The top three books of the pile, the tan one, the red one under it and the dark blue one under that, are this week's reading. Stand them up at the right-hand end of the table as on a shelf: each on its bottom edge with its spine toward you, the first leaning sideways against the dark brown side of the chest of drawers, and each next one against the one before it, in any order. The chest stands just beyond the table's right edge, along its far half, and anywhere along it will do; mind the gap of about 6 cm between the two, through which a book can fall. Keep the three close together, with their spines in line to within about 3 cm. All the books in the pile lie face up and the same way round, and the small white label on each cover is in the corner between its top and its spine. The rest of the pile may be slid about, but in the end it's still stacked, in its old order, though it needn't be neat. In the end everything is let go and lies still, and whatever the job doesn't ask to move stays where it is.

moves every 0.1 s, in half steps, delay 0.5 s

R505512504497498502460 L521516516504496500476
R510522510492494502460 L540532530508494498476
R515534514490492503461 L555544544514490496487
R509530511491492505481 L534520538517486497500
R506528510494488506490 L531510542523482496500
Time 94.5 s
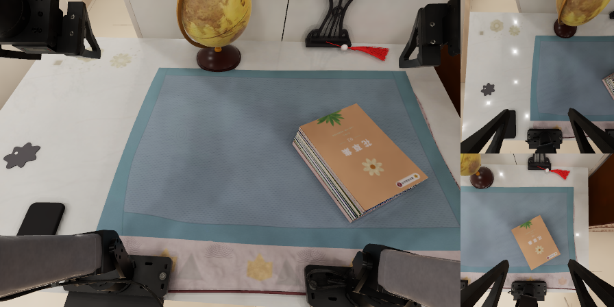C560 R577559322503588547600498496092 L441559329503588547600498496092

R505526513495488507500 L539508544527480494500
R507534517493486508500 L554522545526480492500
R504528516495488507500 L540510537524482493500
R504528516495486507500 L536508539525480491500
R504528516496486509500 L544508537528478489500
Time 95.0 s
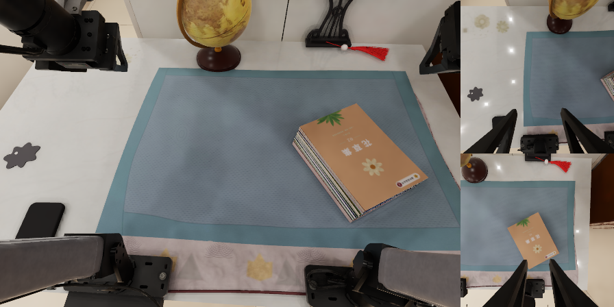C560 R580563323503591542600499496035 L451568334505588547600497495069

R509534516494486510500 L558518536529480486500
R503530512496488509500 L545506530525482488500
R503528512497488511500 L540502530526480485500
R503530510497486511500 L549502529528480484500
R509536511495486512500 L563516526528480481500
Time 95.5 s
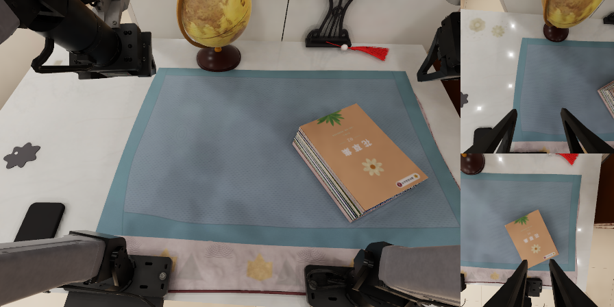C560 R582569325499593537600501501035 L461576338505584553600494500069

R503530510497488511500 L549506520523484484500
R502530511498488513500 L545502522526480481500
R502530508498486513500 L551502521526480478500
R507538508496486514500 L566516515526480476500
R501530506498488513500 L550504515523484480500
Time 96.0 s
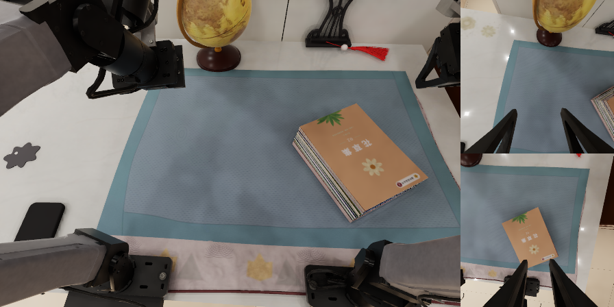C560 R586575326494595532600505504035 L474584340508580560599488502069

R500530507499488514500 L548504516523482475500
R501530506499488514500 L554512513522482474500
R505538504498488517500 L566526503521482472500
R500532504497488515500 L552516507517486477500
R499532503497488515500 L550512506519482473500
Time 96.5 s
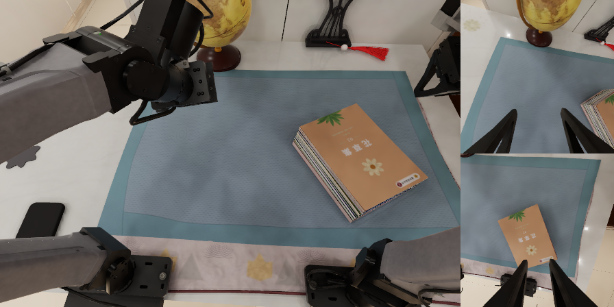C560 R589581327489595527599509508035 L487590339513574566598479504069

R499530503500488516500 L554510501520482470500
R503536501499488519500 L567522492520484466500
R497530499500490516500 L551514496515486473500
R497532499501490518500 L546510496514484469500
R497532499501488518500 L553508492516484463500
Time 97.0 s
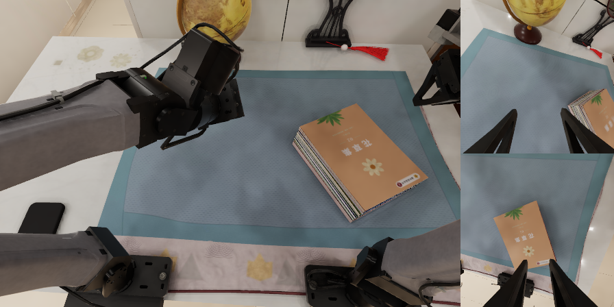C560 R591586327483595525598514512035 L498596338518567572594468507069

R501538497499490522500 L561522481517484461500
R502544496500488523500 L566528471513486458500
R500544496501488525500 L564520470513484454500
R499540494502488524500 L558508476513484451500
R498540492503488526500 L555508471512484449500
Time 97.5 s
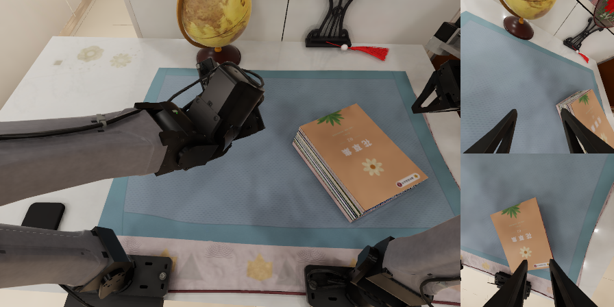C560 R594591327477595523597519515035 L509602333525560576588454507069

R497542490505490525500 L553510467509484447500
R495538491505490525500 L545504470507486452500
R492538491505490525500 L543504466505486449500
R492538493508490526500 L543504462505486444500
R489530493507492524500 L532504468503488452500
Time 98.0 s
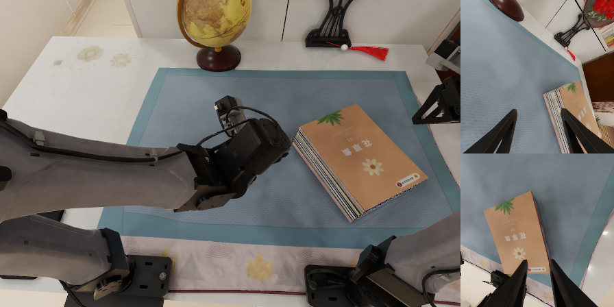C560 R598600326469593520594528518035 L522611323536552578578437506069

R485528495505494520500 L529504462500490447500
R482526497505496518500 L531498461498490444500
R479520496504496516500 L523498471498490453500
R479520496502498515500 L519498468495492455500
R480518498504498514500 L515492473495490455500
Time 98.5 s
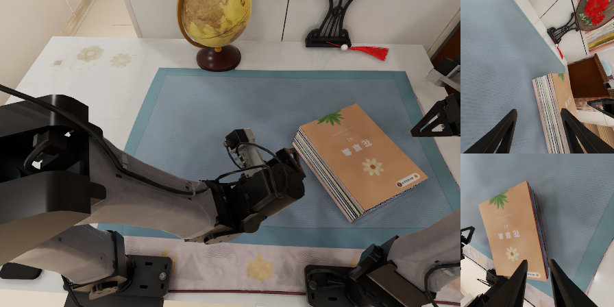C560 R601608324460590520591536522035 L532618312546543578562421506069

R477518497502498515500 L512498472494492457500
R477514497502498515500 L506500478495492468500
R480512498501500513500 L503494485496492470500
R479510496501500513500 L500492488496492472500
R479510496501500513500 L499500487495494475500
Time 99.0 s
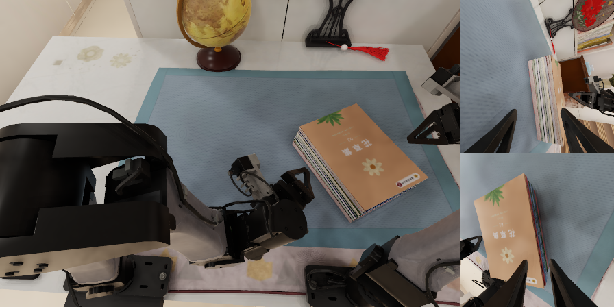C560 R601611324459589521590536524035 L538620305555533577541409510069

R477510497501500513500 L497502488494494478500
R477508497501500513500 L497502490495494480500
R477508497501500513500 L497502490496494481500
R477508497501500513500 L496502489496496481500
R477506497499500514500 L493502492496496486500
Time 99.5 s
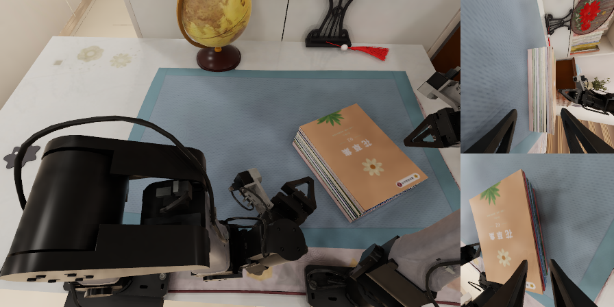C560 R600614323458588521590537524035 L540621299560527575527405513069

R477504497499500514500 L492500498498494489500
R477502497499500514500 L492498502499494491500
R479502496499500514500 L491500505500494496500
R479502496500500516500 L491502505500494496500
R478502494500500516500 L491502505501494497500
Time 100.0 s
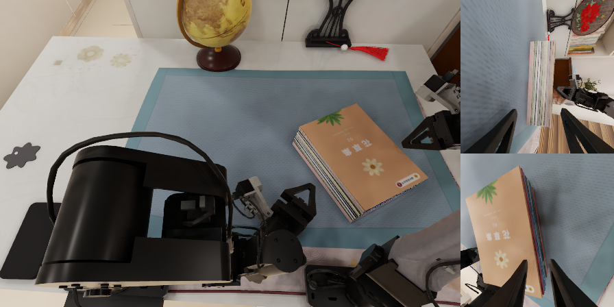C560 R600615323459589521590536524035 L541622296563524574518403516069

R477502497499500514500 L490502503501494497500
R477500497499500514500 L490502503
R479500496499500514500 L490502503
R478500494499500514500 L490504503
R477500497499500514500 L490504503
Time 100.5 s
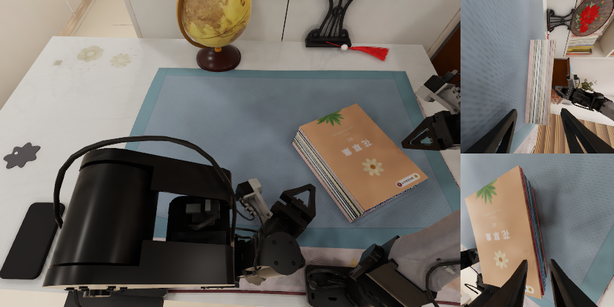C560 R600615323459588521590536524035 L542622296563523574516403516069

R479500496499500514500 L490504503
R478500494499500514500 L490504503
R479500496499500514500 L490504503
R476500495499500514500 L492504502
R476500495499500514500 L494502501
R478500494499500514500 L494502501
R478500494499500514500 L495502503
R479500496499500514500 L495502503
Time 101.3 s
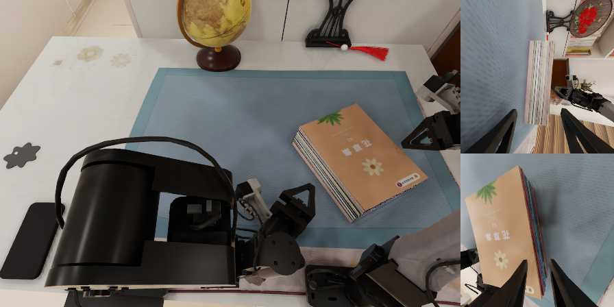C560 R600616323459588521590536524035 L541622296562522575515402516069

R479500496499500514500 L495502503
R476500495499500514500 L494504501
R477500497499500514500 L495504503
R479500496499500514500 L495502503
R478500494499500514500 L494502501
R476500495499500514500 L496500500
R476500495499500514500 L495500503
R474504494500500516500 L497502502
R470506492501500518500 L497502502
R467508491499498519500 L496500500
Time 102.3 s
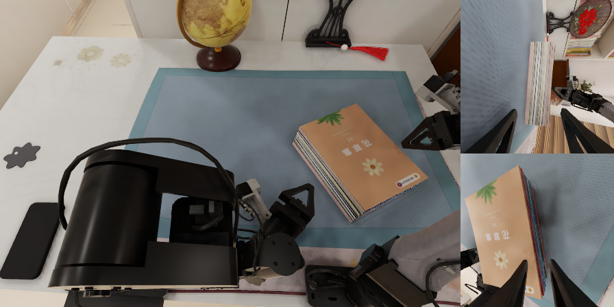C560 R600616323458588521590536524035 L541622296562522576515402516069

R467508491501498518500 L496502500
R471510494503498517500 L497502502
R474514494500500516500 L497502502
R477508497502500515500 L496502500
R480510498502500515500 L497502502
R477516497502500515500 L497502502
R477520497500500516500 L496502500
R479520496501500513500 L496502500
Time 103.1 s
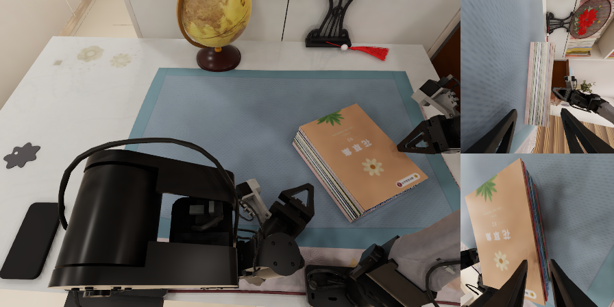C560 R598618322456588521589539524035 L541622296562522576515402516069

R480520498501500513500 L497502502
R500500500500500500500 L497502502
L496502500
L496502500
L496502500
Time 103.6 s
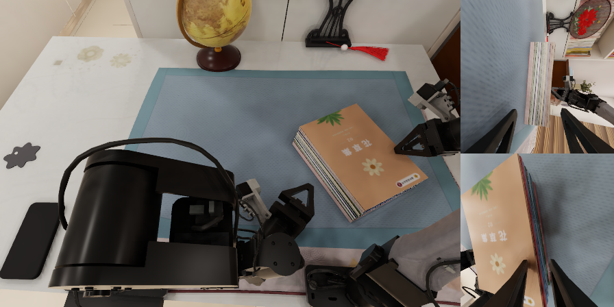C560 R598620323456587521589539524035 L541622296562522576515402516069

R488500495 L497502502
R475498489 L496502500
R475498489 L496502500
R466498485498500501500 L496502500
R462498482496500505500
R459500480497502506500
R460500482495500507500
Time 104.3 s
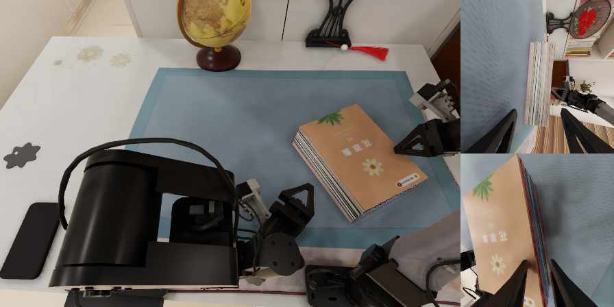C560 R598620323456587523589539524035 L541622296562522576515402516069

R461500483495502507500
R460500482493500508500
R459500480493500508500
R456500479494500510500
R458500478493500511500
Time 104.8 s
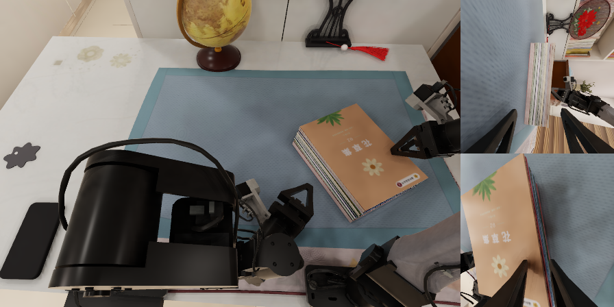C560 R595620322458588525590536524035 L540622296561522576514402516069

R459500480491500512500
R459500480490500515500
R459500480490498515500
R459500480492498514500
R459500480492498514500
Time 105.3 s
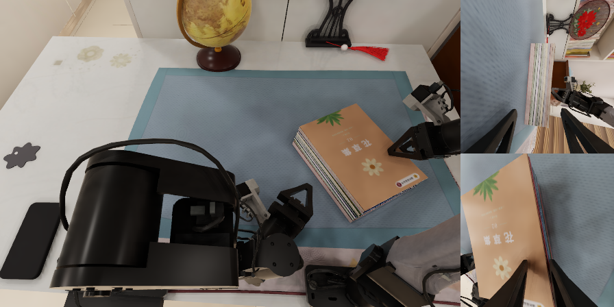C560 R594619321461588526591534524035 L540622296561522576514402516069

R459500480492498514500
R459500480490498515500
R459500480490498515500
R460500479490498515500
R460500479490498515500
R460500479490498515500
R475496484489498518500
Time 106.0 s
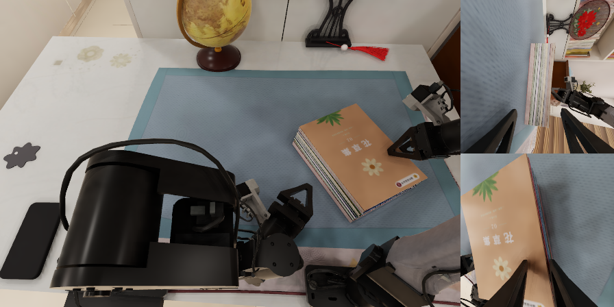C560 R594619321461588527591533523035 L540622296561522576514402516069

R491490492489496520500
R502486496488496523500
R511484498491496524500
R512482500494496522500
R505480497498498517500
R502480499498498517500
R499480498498498517500
R506480503498498517500
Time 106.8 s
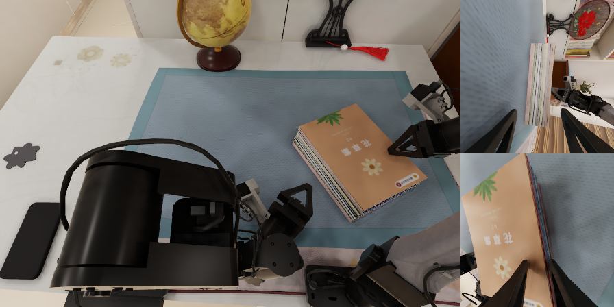C560 R595620322457588522589539523035 L540622296561522576514402516069

R506480503500500516500
R505478501498500517500
R502480499500500516500
R497482499500500516500
R491484496500500516500
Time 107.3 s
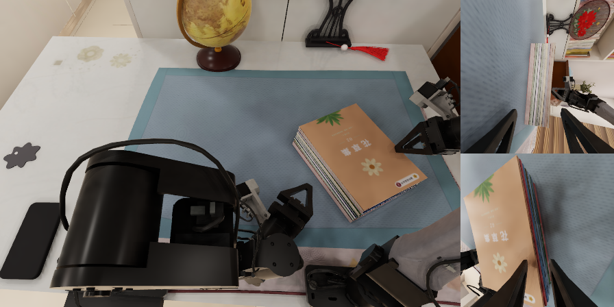C560 R599619323454587520588541523035 L540622296561522576514402516069

R489484497500500516500
R490484499502500515500
R490484499502500515500
R490486499501500513500
R492486498501502513500
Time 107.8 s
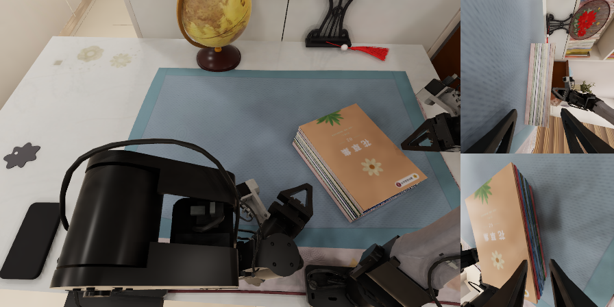C560 R601618324453586519588542523035 L540622296561522576514402516069

R493486500501502513500
R493486500501502513500
R493486500501502513500
R493486500501502513500
R493486500501502513500
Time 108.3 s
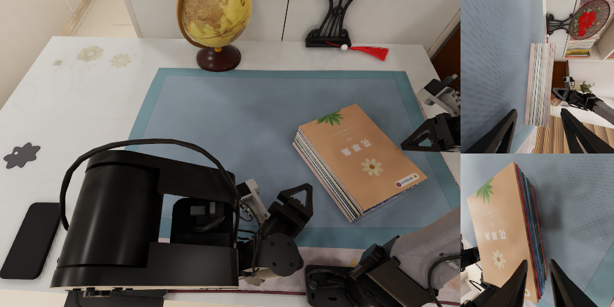C560 R601618324453586519587543524034 L540622296561522576514402516069

R492488498500500512500
R491490496501500509500
R492494498501500506500
R495496499
R496498498
R496498498
R496498498
R496498498
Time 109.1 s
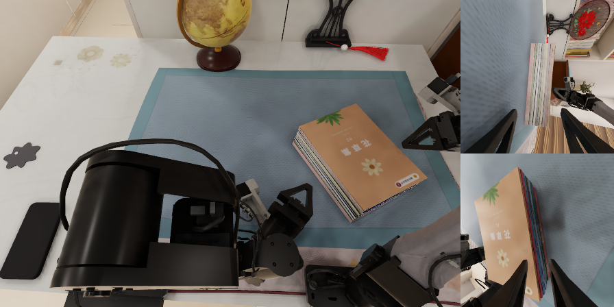C560 R601616324449584520585547523034 L540622296561522576514402516069

R496498498
R496498498
R496498498
R496498498
R496500498
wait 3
R494504497
R490508494
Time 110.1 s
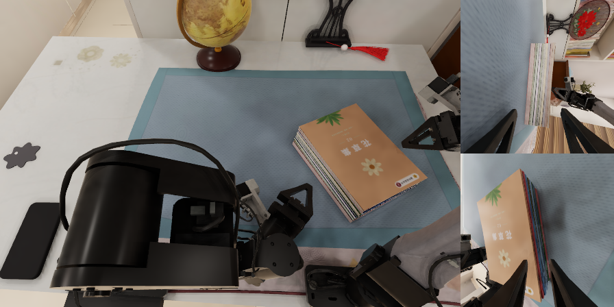C560 R600616324448583520585548523034 L540622296561522576514402516069

R486510492
R483516491
R485516495
R491512501
R500514507505500493500
R503514510507500492500
R503518510507500492500
R503522510505500493500
R503524510505500493500
